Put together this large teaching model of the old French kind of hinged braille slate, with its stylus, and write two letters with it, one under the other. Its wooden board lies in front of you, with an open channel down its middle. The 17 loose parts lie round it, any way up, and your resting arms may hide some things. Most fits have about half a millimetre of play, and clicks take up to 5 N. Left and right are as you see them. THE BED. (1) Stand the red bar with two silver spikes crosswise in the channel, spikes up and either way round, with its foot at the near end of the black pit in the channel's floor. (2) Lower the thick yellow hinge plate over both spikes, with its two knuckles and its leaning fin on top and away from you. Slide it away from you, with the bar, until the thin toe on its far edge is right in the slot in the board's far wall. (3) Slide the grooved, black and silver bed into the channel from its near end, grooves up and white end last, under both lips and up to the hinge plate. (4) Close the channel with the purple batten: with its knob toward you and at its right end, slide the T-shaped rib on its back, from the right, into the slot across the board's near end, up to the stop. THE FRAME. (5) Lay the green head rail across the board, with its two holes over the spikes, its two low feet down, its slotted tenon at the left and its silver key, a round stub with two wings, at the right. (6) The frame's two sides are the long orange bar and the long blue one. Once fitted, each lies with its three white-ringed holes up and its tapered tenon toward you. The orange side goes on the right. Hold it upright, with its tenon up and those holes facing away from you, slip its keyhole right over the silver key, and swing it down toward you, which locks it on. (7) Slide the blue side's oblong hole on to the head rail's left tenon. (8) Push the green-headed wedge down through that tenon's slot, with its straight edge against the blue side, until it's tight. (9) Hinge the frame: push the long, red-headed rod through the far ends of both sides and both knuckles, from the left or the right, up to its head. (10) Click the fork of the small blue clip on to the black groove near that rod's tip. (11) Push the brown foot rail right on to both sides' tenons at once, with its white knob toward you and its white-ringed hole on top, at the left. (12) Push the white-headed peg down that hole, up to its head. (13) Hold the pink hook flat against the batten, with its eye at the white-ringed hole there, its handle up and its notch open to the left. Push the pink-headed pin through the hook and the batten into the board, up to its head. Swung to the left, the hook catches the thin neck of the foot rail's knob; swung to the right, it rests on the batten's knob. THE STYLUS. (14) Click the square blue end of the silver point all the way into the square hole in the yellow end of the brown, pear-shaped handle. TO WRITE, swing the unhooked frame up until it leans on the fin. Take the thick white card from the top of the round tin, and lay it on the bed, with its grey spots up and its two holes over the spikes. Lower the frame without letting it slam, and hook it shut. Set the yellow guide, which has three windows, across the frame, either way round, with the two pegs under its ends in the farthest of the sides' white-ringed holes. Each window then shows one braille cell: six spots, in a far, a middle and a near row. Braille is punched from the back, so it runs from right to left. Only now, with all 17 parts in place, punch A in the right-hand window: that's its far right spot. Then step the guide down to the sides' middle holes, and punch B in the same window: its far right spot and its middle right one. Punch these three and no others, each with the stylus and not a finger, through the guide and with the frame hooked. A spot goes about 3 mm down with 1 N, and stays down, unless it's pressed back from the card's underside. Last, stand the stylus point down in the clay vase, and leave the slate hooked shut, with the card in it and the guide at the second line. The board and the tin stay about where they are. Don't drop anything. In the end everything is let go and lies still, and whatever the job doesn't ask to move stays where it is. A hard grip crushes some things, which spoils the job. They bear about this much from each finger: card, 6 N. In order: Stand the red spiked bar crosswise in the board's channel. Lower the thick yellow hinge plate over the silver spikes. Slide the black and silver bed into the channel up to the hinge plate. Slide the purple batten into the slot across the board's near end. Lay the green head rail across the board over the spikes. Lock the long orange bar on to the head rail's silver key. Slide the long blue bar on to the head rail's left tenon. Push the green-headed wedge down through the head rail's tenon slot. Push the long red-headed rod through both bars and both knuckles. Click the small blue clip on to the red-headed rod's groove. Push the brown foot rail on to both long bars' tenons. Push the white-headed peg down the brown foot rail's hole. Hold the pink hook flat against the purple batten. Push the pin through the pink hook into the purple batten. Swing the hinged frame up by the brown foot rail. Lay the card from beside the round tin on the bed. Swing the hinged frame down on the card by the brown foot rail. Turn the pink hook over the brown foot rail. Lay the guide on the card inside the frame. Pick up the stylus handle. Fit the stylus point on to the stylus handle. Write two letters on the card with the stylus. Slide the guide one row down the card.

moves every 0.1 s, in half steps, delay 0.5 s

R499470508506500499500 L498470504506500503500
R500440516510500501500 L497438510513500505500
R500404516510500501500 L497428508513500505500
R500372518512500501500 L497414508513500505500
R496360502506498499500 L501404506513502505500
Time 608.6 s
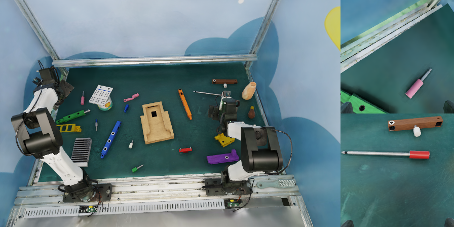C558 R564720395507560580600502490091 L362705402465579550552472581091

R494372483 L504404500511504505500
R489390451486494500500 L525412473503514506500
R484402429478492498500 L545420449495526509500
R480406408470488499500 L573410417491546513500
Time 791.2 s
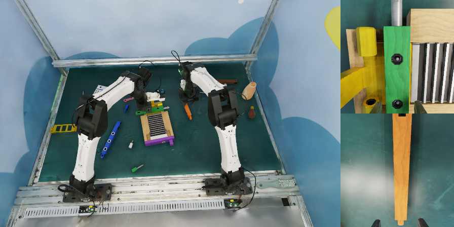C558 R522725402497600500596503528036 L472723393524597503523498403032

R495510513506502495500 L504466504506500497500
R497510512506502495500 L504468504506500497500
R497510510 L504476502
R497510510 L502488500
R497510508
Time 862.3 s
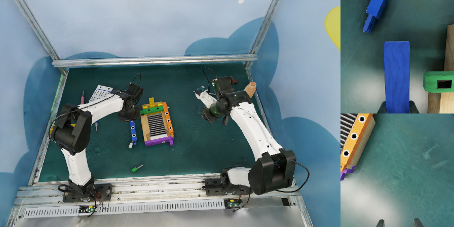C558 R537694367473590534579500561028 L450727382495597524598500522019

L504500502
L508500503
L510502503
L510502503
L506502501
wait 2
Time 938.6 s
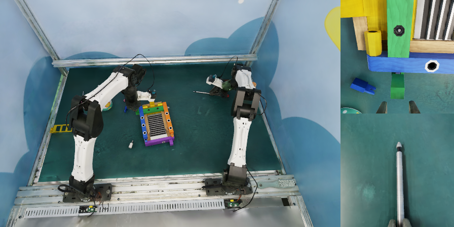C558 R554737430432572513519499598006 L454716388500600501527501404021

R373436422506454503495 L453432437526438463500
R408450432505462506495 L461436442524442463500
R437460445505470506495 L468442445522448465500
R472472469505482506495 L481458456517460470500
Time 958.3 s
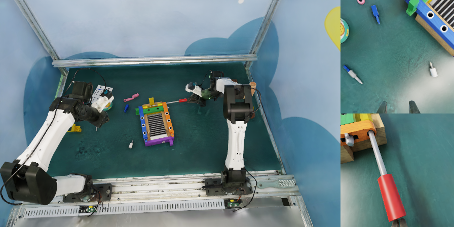C558 R520731412419558507510502599000 L429693361522591535585500447021

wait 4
R498498500
R498494502502500502500
R494492503
R490488503
R486488500
R480488498
R482488498
R488484503504498504500
R499482508506500503500
R503482508506500503500
R503482510506500501500
R503484508506500501500
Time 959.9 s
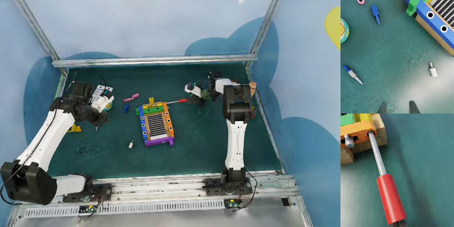C558 R518732411419558506510503599000 L429693361522591535585500447021

R503484508506500501500
R503484508506502501500
R503484508506502501500
R503484508
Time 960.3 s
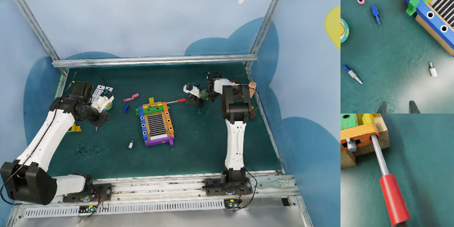C558 R517732411418557505509503600000 L429693361522591535585500447021

R503480510506500501500
R503480508
R503480508506500501500
R503480510506500501500
R503480510506500501500
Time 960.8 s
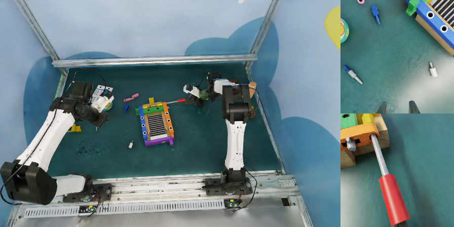C558 R517732411418557506509504599000 L429693361522591535585500447021

R503480510506500499500
R503480510506500499500
R503480510506500499500
R503480510506500499500
R503480510506500499500
R503480510506500499500
R503482510506500499500
R503484508506500499500
R505486506
R505488506
R503488506
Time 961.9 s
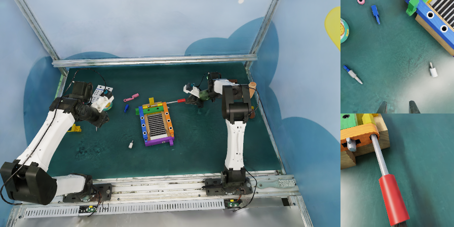C558 R517732411418557505509504599000 L429693361522591535585500447021

R503488506
R503486506
R507484511506500501500
R512482519508502501500
R522480518506502499500
R531484511
R543476509504496500500
R549472505504492500500
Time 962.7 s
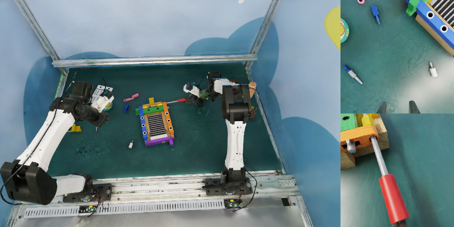C558 R517731411418557506509504599000 L429693361522591535585500447021

R538470502506488499500
R523484493502484500500
R498510482496484500500
R482526482494486501500
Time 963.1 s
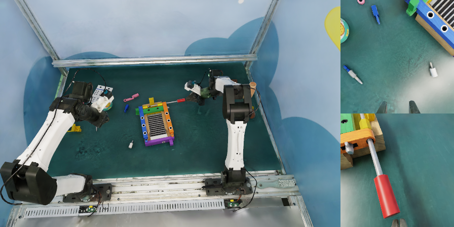C558 R519729413418557507510502600000 L429693361522591535585500447021

R482532480492490501500
R482536482492494501500
R482536484492496501500
R484538486490498501500
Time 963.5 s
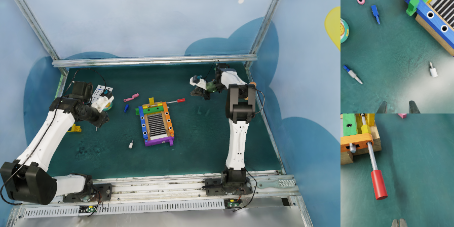C558 R525720417418557508505494600000 L429693361522591535585500447021

R486542483490498501500
R486544483488498501500
R486544483488500501500
R484544486488500501500
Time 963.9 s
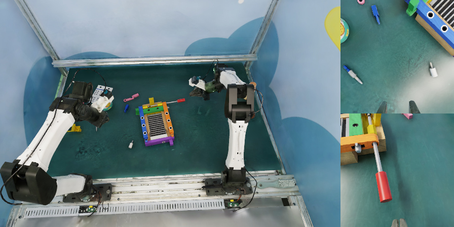C558 R523721415418557504501494600000 L429693361522591535585500447021

R488540485490500501500
R491536489490500501500
R495534489490500501500
R495532489490502501500
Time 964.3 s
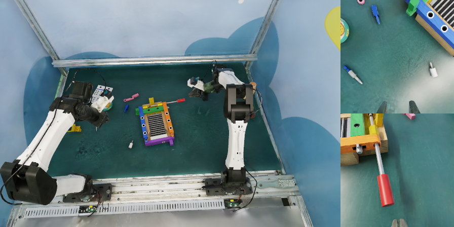C558 R522722415418557503500494600000 L429693361522591535585500447021

R495532489490500501500
R497532488490500501500
R495530489490500501500
R495530489490500501500
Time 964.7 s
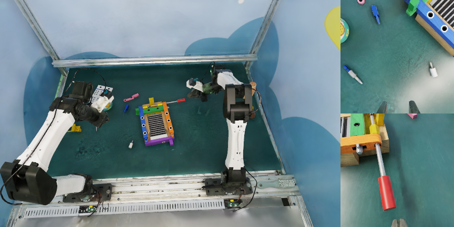C558 R520723414418557503500495600000 L429693361522591535585500447021

R495530489490500501500
R495530489490500501500
R495530489490500501500
R497528490492500501500
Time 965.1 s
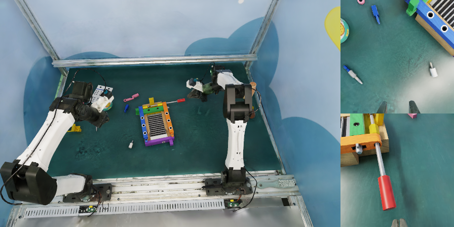C558 R520724414418557503500495600000 L429693361522591535585500447021

R497520492494500501500
R500508496
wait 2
R496500498
R494500499
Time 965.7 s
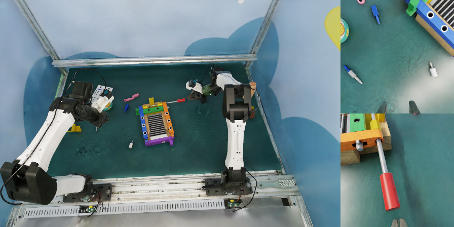C558 R520727413418557501500499600000 L429693361522591535585500447021

R488498497
R483496496
R485494496
R486490498
R486484500
R484480502
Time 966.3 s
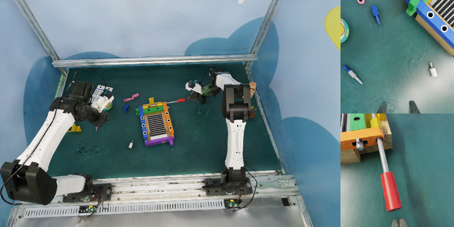C558 R519727413418557500500499600000 L429693361522591535585500447021

R480476498
R473472497506498501500
R471470495506498501500
R467468494508496501500
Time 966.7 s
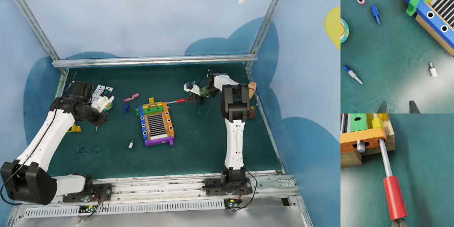C558 R517729411418557499500502600000 L429693361522591535585500447021

R461466492508496501500
R459466493508494501500
R453466491508494501500
R500500500500500500500
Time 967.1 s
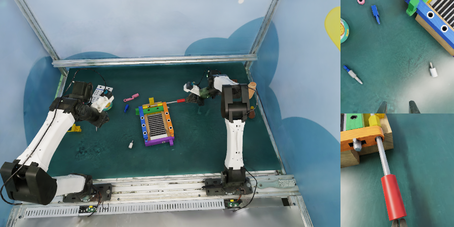C558 R517730412418557500502503600000 L429693361522591535585500447021

hold
hold
R496498498
R498498498
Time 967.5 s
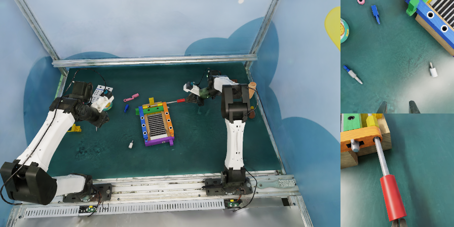C558 R517730412418557502504503600000 L429693361522591535585500447021

R500500500500500500500
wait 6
R496498498
R494496497500500502500
R487494495
R481494494
R479494492
R479490492
R488486499
R501482508
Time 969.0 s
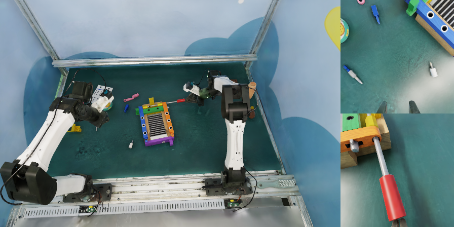C558 R517731412418557502505503600000 L429693361522591535585500447021

R505482509
R505482508
R505482508
R505482508
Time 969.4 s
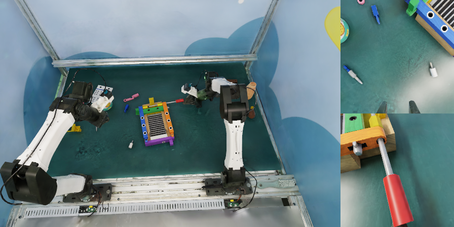C558 R514732410418557500504505600000 L429693361522591535585500447021

R505482508
R505482508
R505482508
R505482508
R503482506
R503482506
R500482504
R501482506
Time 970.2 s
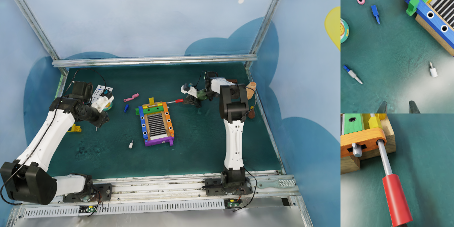C558 R514732410418557500504505600000 L429693361522591535585500447021

R503484506
R503482506
R503482506
R500482504
R500482504
R503482506
R503482506
R503482506
R502482504
R502482504
R507486505
R511490505502502500500
R519484512
R528480517506502499500
R542468519508500499500
R548458519510498499500
R540452516512494499500
R529454507512492499500
R506474495508490499500
R493488489504492500500
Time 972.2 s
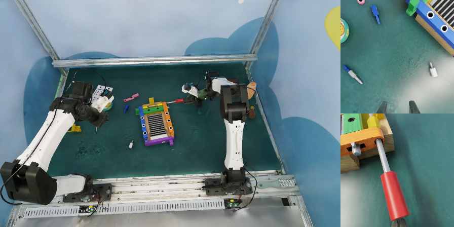C558 R516731411418557501505506600000 L429693361522591535585500447021

R487496489502492500500
R489496493
R485500492
R483504494
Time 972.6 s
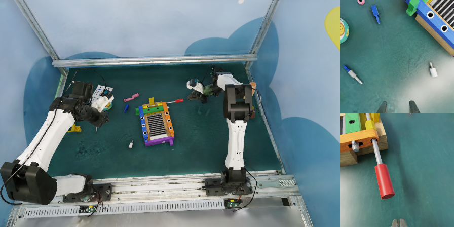C558 R521726413418557503505501600000 L429693361522591535585500447021

R481508494
R485508496
R488508497
R490506499
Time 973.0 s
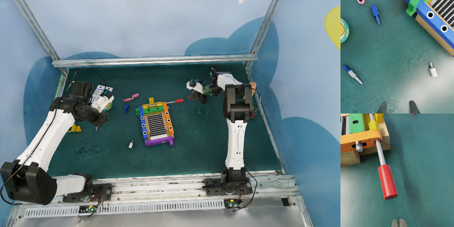C558 R521726413418557502503500600000 L429693361522591535585500447021

R492506499
R494504497
R494504497
R496502496
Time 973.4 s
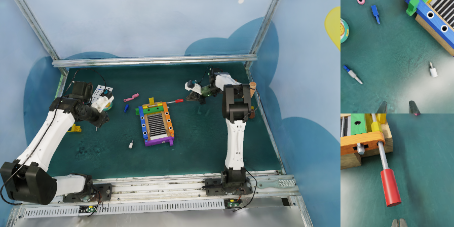C558 R518727412418557501501500600000 L429693361522591535585500447021

R496502498
R496502498
R496502496
R496502498
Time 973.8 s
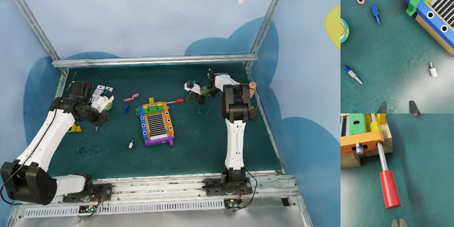C558 R518727412418557501501499600000 L429693361522591535585500447021

R496502498
R496502496
R496502496
R496502496
R496502496
R496502496
R496502498
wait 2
R498500500
R496500498
R490498497
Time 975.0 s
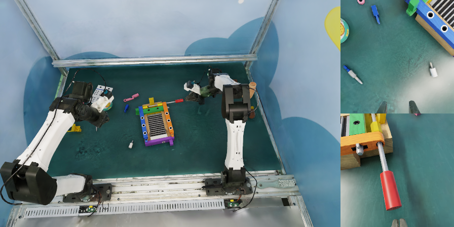C558 R517727412418557501501499600000 L429693361522591535585500447021

R485498496
R488496497
R488490499
R488486501
R488484501
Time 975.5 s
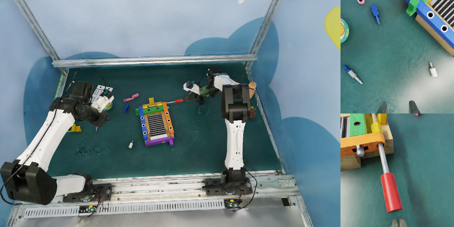C558 R517728412418557501501500600000 L429693361522591535585500447021

R484482502
R484480504506502499500
R486480504506502499500
R486480504506502499500
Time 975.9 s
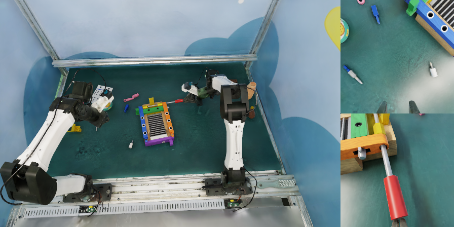C558 R514729410418557499500502600000 L429693361522591535585500447021

R487480506506502499500
R489482505506500499500
R486484504506500499500
R486484504506500497500
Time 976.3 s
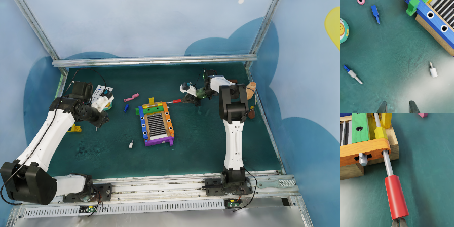C558 R512729409417556499501502600000 L429693361522591535585500447021

R486484504506502497500
R486484504508502497500
R486486504508502497500
R489486505508502497500
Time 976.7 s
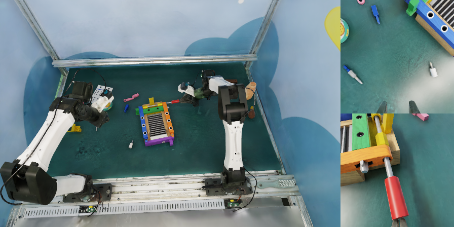C558 R509728409417556499501502600000 L429693361522591535585500447021

R489488507508502497500
R487490506508502497500
R489488507508502497500
R489488507508502497500
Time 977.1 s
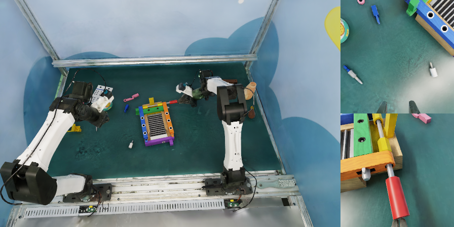C558 R507728408417556499500503600000 L429693361522591535585500447021

R487486508508502497500
R489488507508502495500
R489488507508502495500
R487488508508502495500
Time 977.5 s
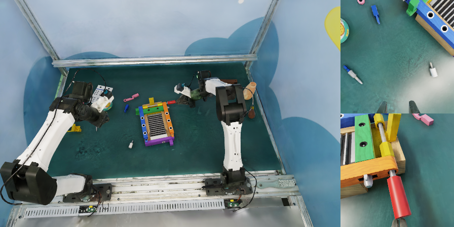C558 R504728407417556498500504600000 L429693361522591535585500447021

R485488506510500497500
R482488504510500497500
R480488504510498497500
R480488504510498497500
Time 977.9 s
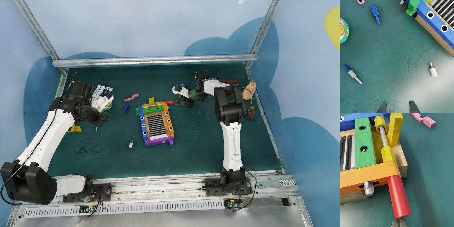C558 R502728406417555498501504600000 L429693361522591535585500447021

R480486504510496499500
R480486502510496499500
R480486502510496499500
R480486502510496499500
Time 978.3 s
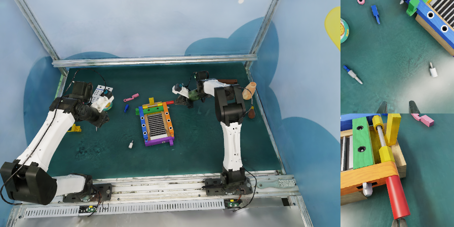C558 R502729407417556500502504600000 L429693361522591535585500447021

R480486502510496499500
R480486502510496499500
R480486502510496499500
R482486502508496499500
R482486502508496501500
R482486502506496503500
R482486502506496503500
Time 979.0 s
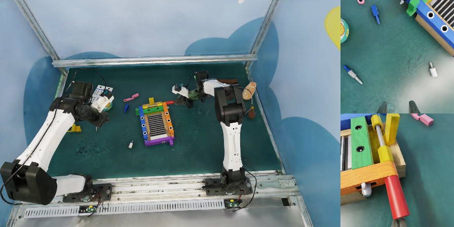C558 R502729407418557500503504600000 L429693361522591535585500447021

R482486500506496503500
R482486500507496505500
R500492500502498504500 L504512518502498500500
R516496500496498504500 L508522535504494500500
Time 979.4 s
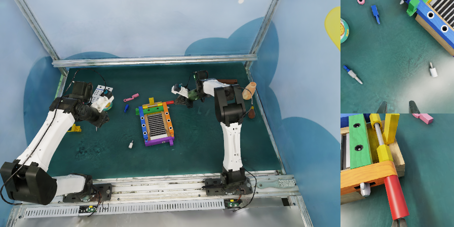C558 R502729407419558501503503600000 L429693361522591535585500447021

R532488502 L512552571506486499500
R549480503 L515580597506478499500
R551476506 L520604625510470497500
R553478508 L524610644516464496500
R543484509 L529592654523464493500
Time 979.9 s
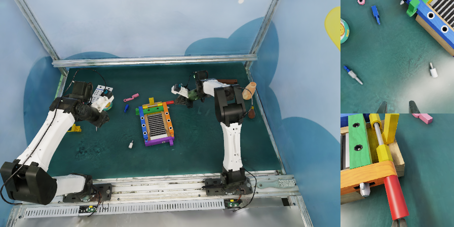C558 R502729407419559501503502600000 L429694362522591536585500448021

R531488509 L532570659529464493500
R523490508 L524544628527468493500
R523490509 L518522605525474493500
R523490511 L507504564520482496500
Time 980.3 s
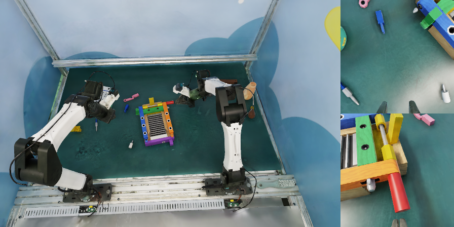C558 R505727406418558499501503600000 L432708375519592535589499455021

R523490511 L500502532512488499500
R521490512 L498498516508492499500
R522490514 L497500510504494502500
R522490514 L497502508502494502500
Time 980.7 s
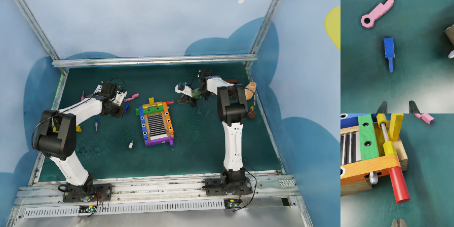C558 R507726406418558498501504600000 L437725392516590541594498467021

R522490514 L497502506
R522490514 L499502506
R522490514 L499502506
R521494512 L499502506
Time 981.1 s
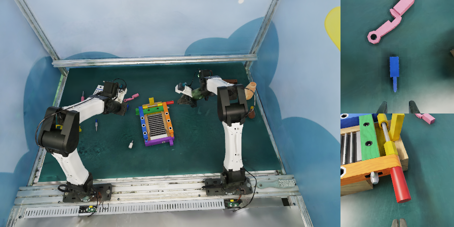C558 R507726406418558498501504600000 L437726396515587546596498472021

R515500504 L499502506
R506504499 L499502506
R500504496 L499502506
R500504498 L499502506
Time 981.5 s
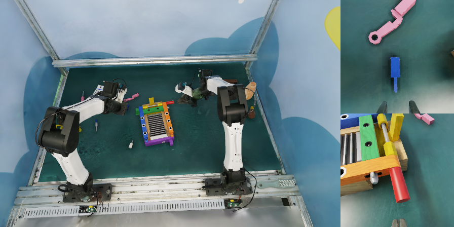C558 R507725406418557499501503600000 L437726397515587546596498472021

R500504498 L499498506
R500504498 L500496504
R500506498 L500496504
R500506498 L500496504
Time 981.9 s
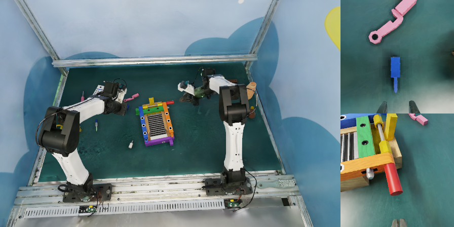C558 R509724408418557500502503600000 L437726396514588546596499473021

R500504498 L500496504
R500504498 L500496504
R500504498 L500496504
R500504498 L500496502
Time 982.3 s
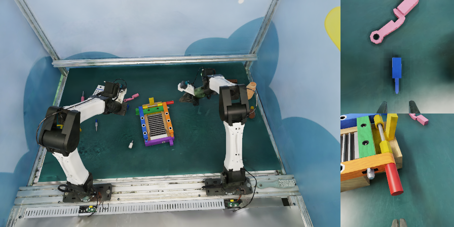C558 R509724408418557500502503600000 L437726397513587547597499474021

R500504498
R500504498
R500506498
R500504498
R500504500
R500504500
R500504500 L500504504
R500504500 L501508506
R500504500 L499522508
R500504500 L499534510
R500504500 L499530506
R500504500 L500530504
R500504500 L500526504
R500504500 L500528502
R500504500 L500530498
R500504500 L500528498
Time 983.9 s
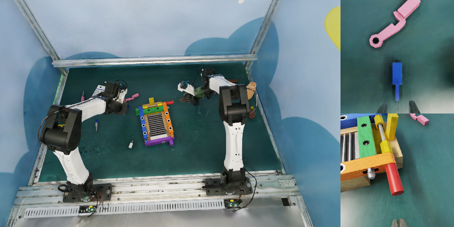C558 R509724408418557500502503600000 L437729399513587547597499474021

R500504500 L500530496
R500504500 L499530494
R500504500 L499528492
R500504500 L499524490
